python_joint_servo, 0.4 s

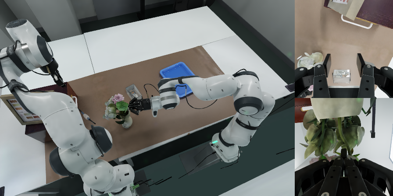R joints 39 9 14 -124 145 132 28, 362 220 256, 19 98 -1, -98 19 10, 1. L joints -9 1 15 -72 0 73 -93, 515 501 465, -1 0 -100, 98 21 -1, 49. Camera -121 250 1150, 48 -18 -86, -35 -94 0
right.servo_j([0.679, 0.152, 0.247, -2.168, 2.526, 2.309, 0.488])
right.gripper.move(0.001)
left.servo_j([-0.163, 0.016, 0.259, -1.257, -0.002, 1.277, -1.619])
left.gripper.move(0.049)

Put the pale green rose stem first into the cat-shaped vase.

right.servo_j([0.680, 0.158, 0.246, -2.169, 2.531, 2.307, 0.483])
right.gripper.move(0.000)
